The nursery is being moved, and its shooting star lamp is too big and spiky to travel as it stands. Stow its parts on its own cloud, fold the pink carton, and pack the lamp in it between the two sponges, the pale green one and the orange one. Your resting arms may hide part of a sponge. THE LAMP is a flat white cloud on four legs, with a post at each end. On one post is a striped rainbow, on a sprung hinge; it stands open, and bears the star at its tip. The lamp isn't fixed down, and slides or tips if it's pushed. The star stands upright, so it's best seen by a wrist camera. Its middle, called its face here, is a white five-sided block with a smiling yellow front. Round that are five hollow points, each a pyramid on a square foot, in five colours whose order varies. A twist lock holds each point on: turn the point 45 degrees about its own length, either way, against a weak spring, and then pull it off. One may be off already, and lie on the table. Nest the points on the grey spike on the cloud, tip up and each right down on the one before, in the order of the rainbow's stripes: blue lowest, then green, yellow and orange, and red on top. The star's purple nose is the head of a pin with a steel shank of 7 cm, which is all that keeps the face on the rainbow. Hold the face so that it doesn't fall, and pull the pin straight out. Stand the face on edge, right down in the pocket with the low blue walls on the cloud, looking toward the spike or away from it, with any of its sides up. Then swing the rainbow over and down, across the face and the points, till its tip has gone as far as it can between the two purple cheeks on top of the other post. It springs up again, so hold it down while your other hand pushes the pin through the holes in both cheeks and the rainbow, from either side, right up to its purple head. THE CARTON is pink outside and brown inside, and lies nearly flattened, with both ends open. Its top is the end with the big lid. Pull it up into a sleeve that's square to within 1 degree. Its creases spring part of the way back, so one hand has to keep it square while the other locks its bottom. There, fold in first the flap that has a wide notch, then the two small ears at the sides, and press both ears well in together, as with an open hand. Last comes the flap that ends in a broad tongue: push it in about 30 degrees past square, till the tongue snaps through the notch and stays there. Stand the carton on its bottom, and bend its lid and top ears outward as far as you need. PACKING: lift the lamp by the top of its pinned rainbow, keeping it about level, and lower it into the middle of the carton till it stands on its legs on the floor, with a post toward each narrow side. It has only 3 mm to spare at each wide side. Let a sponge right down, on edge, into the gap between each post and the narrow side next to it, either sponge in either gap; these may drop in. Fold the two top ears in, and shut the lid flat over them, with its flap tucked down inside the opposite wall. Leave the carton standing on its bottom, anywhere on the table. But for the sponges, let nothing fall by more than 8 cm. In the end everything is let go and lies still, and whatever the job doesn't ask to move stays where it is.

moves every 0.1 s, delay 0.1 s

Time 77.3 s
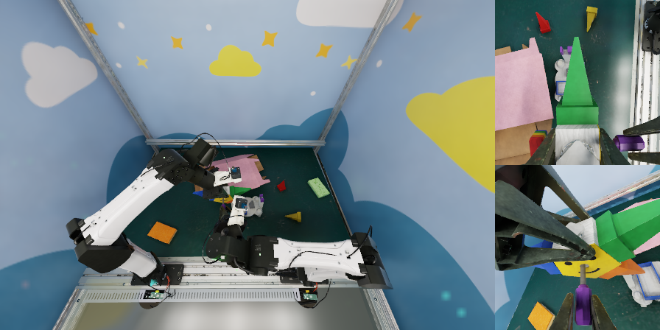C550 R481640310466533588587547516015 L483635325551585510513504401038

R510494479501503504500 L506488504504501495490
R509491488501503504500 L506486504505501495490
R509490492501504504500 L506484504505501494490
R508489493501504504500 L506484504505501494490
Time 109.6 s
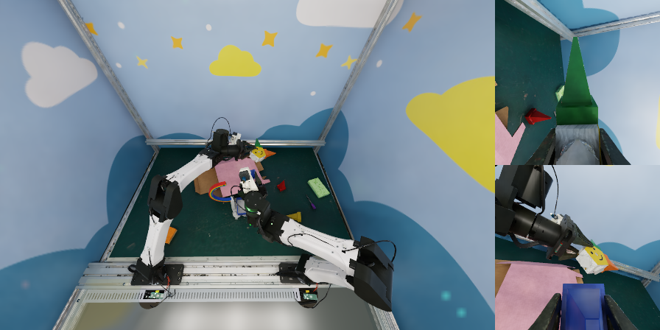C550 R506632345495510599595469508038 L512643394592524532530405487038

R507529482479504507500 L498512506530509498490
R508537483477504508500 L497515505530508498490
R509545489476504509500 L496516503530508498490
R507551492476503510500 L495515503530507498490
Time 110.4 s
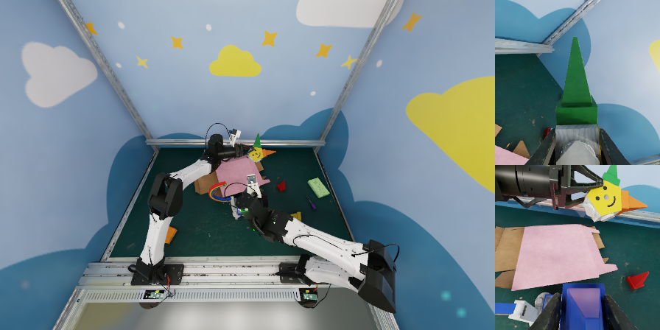C550 R508650340493543590599491512038 L510643393597504524518422440038

R502555504482501505500 L493519500521502499490
R501558502483500504500 L491519499523502499490
R500546502487500503500 L492520500519501500490
R499539501492500503500 L492519499521502500490
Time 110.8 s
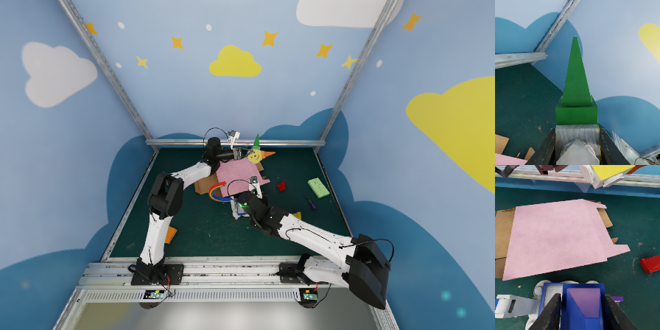C550 R509666342492557582599496512038 L508644390598497519513437424038

R497533500496500503500 L491519498524502499490
R498526501497500502500 L492520500519501500490
R499518501 L491522498520500500490
R499508502 L490523497522500500490
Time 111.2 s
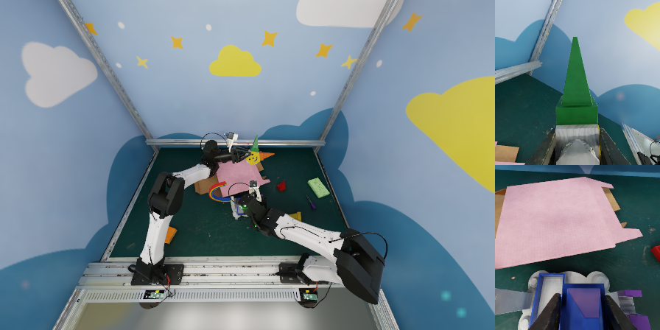C550 R509672342491559580599498513038 L506644388599493515510452413038

R501506502 L489523494524500499490
R502507501 L489522495523500499490
R503508501 L489522496520499499490
R503508501 L491521498517498499490
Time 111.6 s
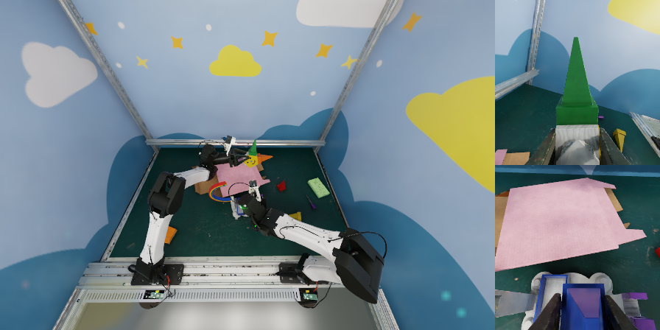C550 R508672342490559580599499513038 L503646384599488509505473404038

R503508501 L492521499514498500490
R503508501 L492522500512498500490
R504508501 L492523501511497500490
R503508501 L492524502509497500490
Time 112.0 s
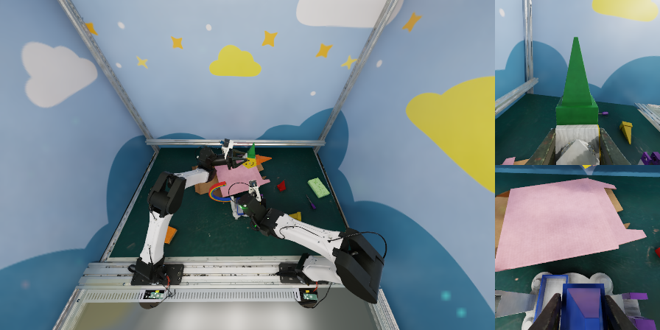C550 R508672342490559580599500513038 L502646381599485504503489401038

R503508500 L494524505505496500490
R502508500 L496523507501496501490
R502508500 L497522509498496501490
R502508499 L498523509497496501490
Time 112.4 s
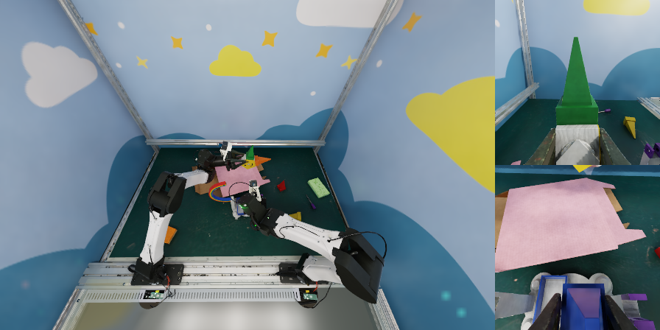C550 R508672342490559580599500513038 L501647379599484502502496400038

R503507499 L498522510496496501490
R503507499 L498523510496495501490
R503507499 L498523511495495501490
R503507499 L498523511495495501490
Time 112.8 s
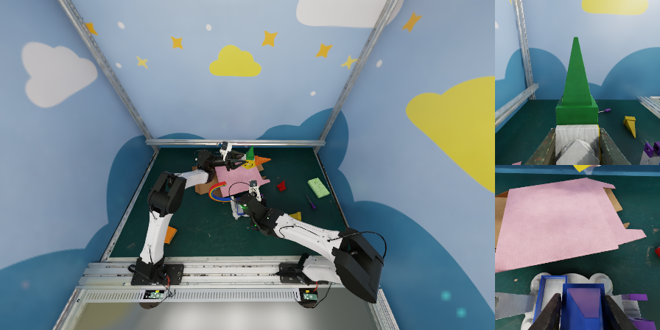C550 R508672342490559580599500513038 L501647379599484502502497400038

R503507499 L498523511495495501490
R502507500 L498523511495495501490
R501505500 L498523511495495501490
R501503500 L498523511495495501490
L498523511495495501490
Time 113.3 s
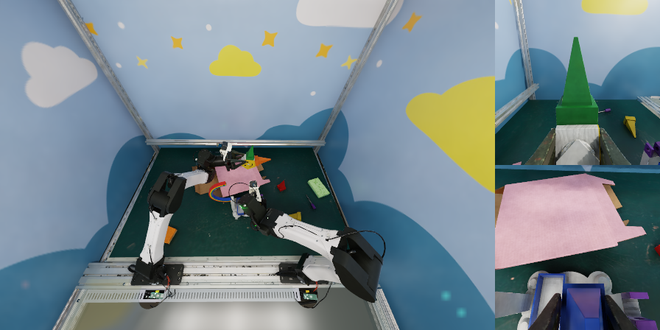C550 R509673342491560580599499512038 L501647379599484502502497400038

L498521511495495501490
L498514509496496500490
L498504506498497500490
L499499504
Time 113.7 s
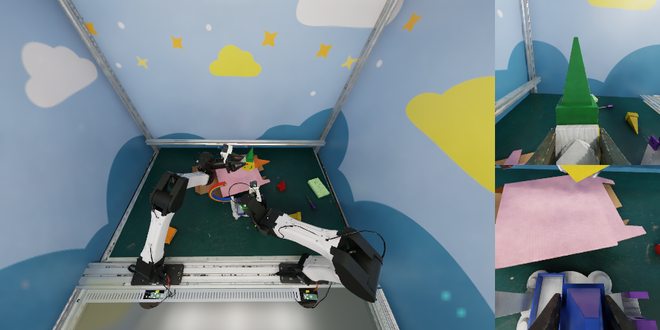C550 R509674342491560579599499512038 L500653381599486505504493400038

L499497503
L499498503
L499498503
L500498502
L500498502
L500498502
L500498502
L500498502
L500498502
L500498501
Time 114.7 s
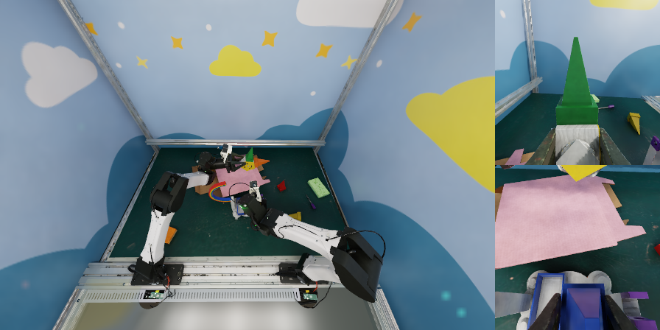C550 R509674342491560580599499512038 L500653382599485506505493400038

L500498501
L500498500
L500498500
R500511500 L500498500
R500522500 L500498500
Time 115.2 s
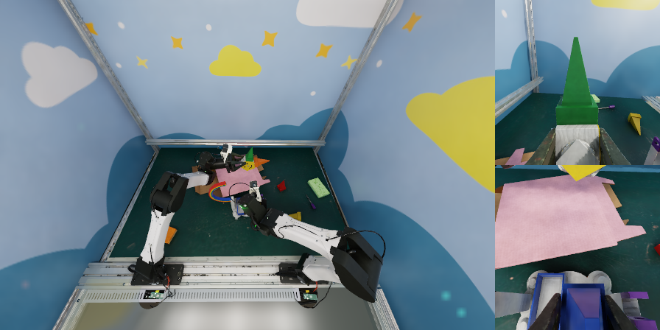C550 R509675342491560580599499512038 L500653382599486507506493400038

R501531500501500500500 L500498500
R499532502 L500498500
R497524504503500503500 L500498500
R496518506503500504500 L500497500
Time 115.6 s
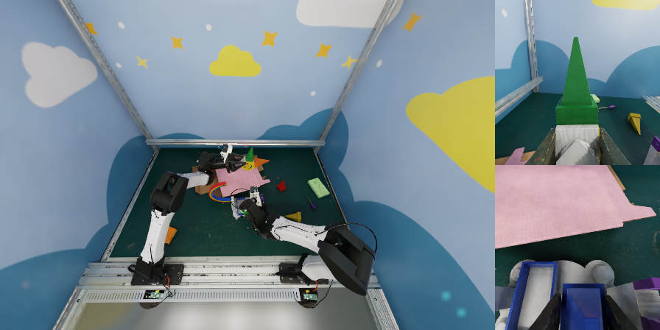C550 R510687341492561579599498512038 L500653382599486507506492400038

R497514505503500503500 L500497500
R497511505503500502500 L500497500
R497505504 L500497499
R498501503 L500497499
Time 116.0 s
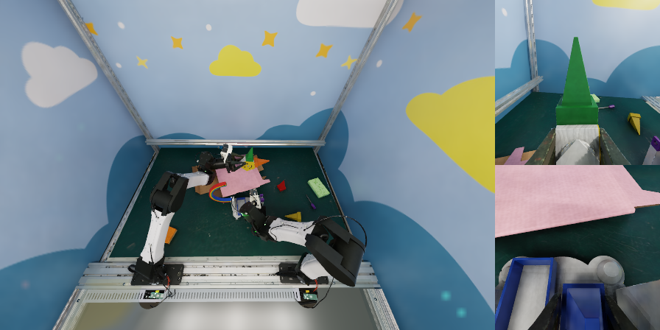C550 R510691342491560579599499512038 L500653382599486507506492400038

R498498502 L500497499
R499498502 L500497499
R500499501501500499514 L499497500
R500499501500500499508 L499497500
